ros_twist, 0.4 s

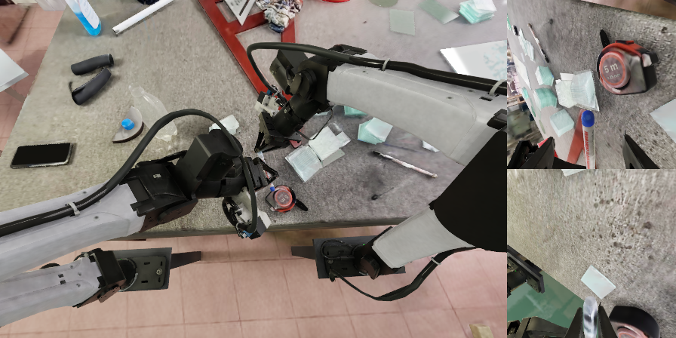R 273 -48 109, -17 52 -84, 16 -83 -54, 12. L 186 -53 119, 19 -73 -65, -16 63 -76, 56. Camera 45 -8 557, 36 -4 -93, -5 -100 2

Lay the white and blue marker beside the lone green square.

right_twist: {linear: {x: 0.001, y: 0.000, z: 0.001}, angular: {x: 0.00, y: 0.00, z: 0.00}}
right_gripper: {position: 0.000}
left_twist: {linear: {x: 0.010, y: -0.020, z: -0.016}, angular: {x: -0.02, y: 0.09, z: -0.04}}
left_gripper: {position: 0.056}
